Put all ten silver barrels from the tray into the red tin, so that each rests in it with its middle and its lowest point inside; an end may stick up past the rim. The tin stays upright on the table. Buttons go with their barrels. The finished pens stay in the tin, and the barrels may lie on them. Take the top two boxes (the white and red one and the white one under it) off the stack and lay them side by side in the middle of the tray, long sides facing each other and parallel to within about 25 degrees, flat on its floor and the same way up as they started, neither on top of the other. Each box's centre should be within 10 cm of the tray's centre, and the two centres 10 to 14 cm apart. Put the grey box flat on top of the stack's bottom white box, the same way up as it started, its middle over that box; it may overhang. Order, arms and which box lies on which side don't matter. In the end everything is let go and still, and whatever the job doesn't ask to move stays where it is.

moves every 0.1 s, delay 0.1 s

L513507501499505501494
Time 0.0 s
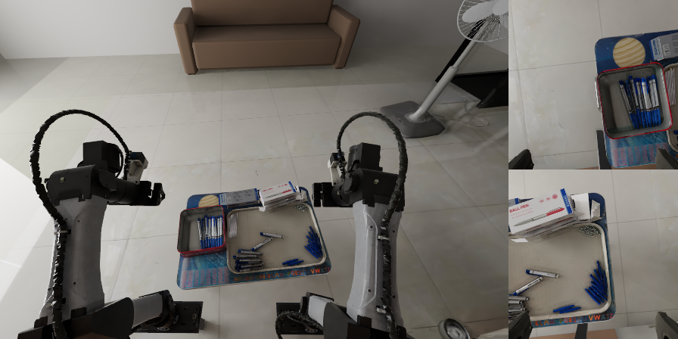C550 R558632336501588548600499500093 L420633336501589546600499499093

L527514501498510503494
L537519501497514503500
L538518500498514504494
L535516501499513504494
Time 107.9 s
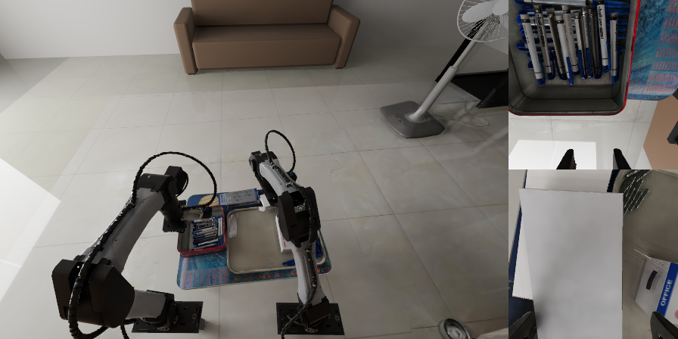C550 R528693371535594503533491406086 L439670327500600499516499401030

R502506514507496503500
R497499512507496503500
R497497509506497503500
R498496506504497502500
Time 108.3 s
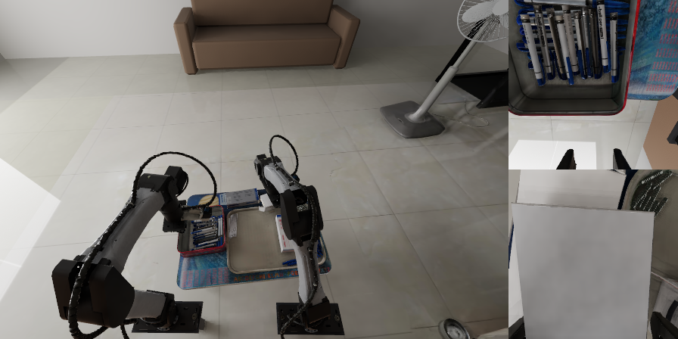C550 R530697374534594507534494406086 L439670327500600499516499401030

R498495504503497502500
R498493504503498502500
R498493503503498502500
R499493503503498502495
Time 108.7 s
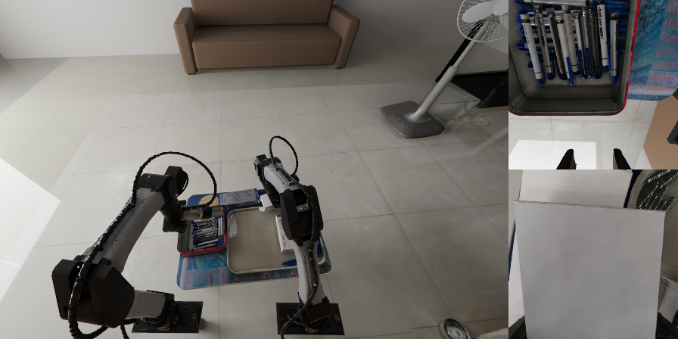C550 R530698374534594507535495406086 L439670327500600499516499401030

R499493503503498502495
R499493502503498502492
R499492503503498502492
R499491503503499502492
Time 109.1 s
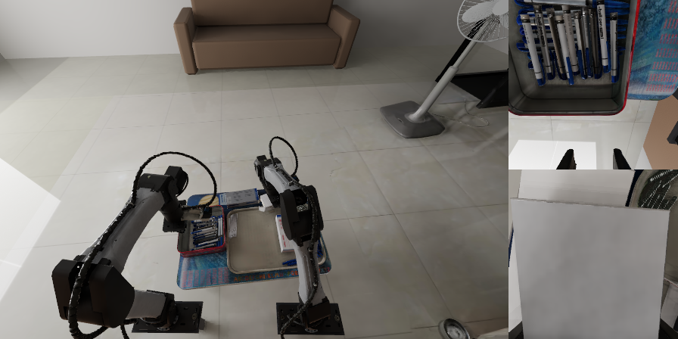C550 R530698374533594508536495407076 L439670327500600499516499401030

R498493503502499501492
R499497501501500501492
R499500500499500501492
R500501500499500500492
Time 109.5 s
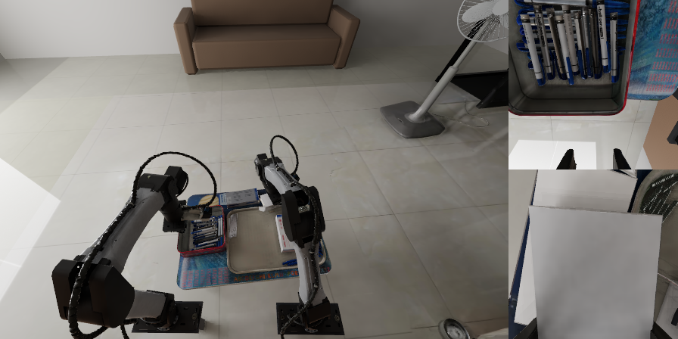C550 R529696375532594511537498407065 L439670327500600499516499401030

R499501500499500500492
R499501500499500500492
R499501500499500500492
R499501500499500500492
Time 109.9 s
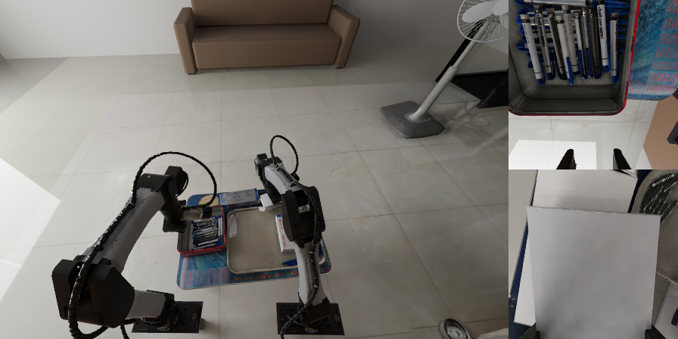C550 R529696375532594511537498407060 L439670327500600499516499401030

R500501500500500500495
R501502499500500500495
R501495499499500500506
R500487499
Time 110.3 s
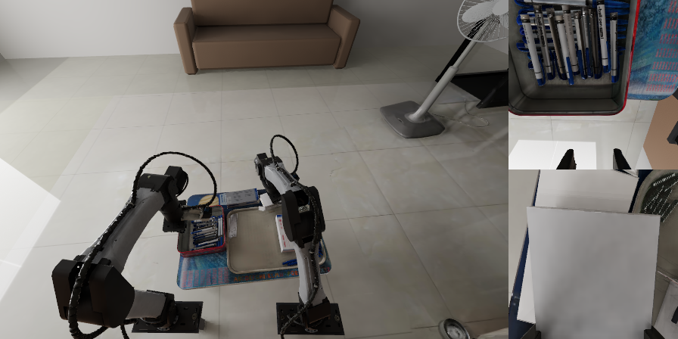C550 R529695375532594511537498407060 L439670327500600499516499401030

R499479497
R497475494
R498481490
R497485488
